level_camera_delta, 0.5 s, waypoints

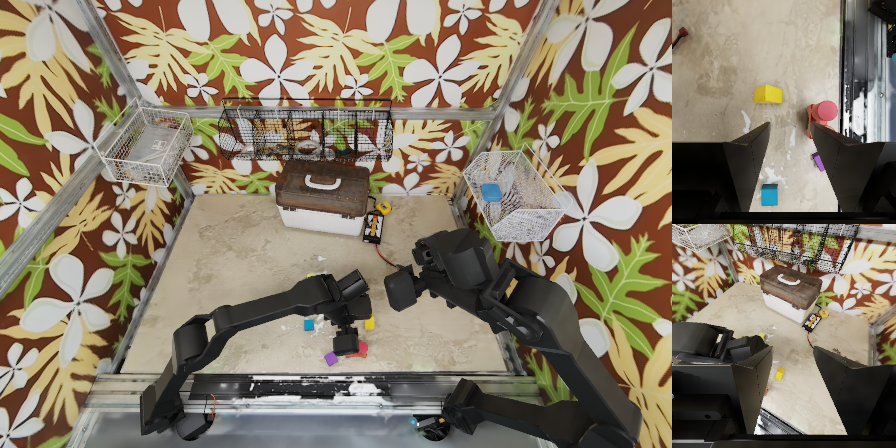R 151 493 293, -34 63 70, 90 1 43, 47. L 48 790 275, 40 92 2, 6 -1 -100, 46. Camera 881, 0 78 63, 100 0 0

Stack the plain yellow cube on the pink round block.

R500500500500500500499 L388534659501496492501
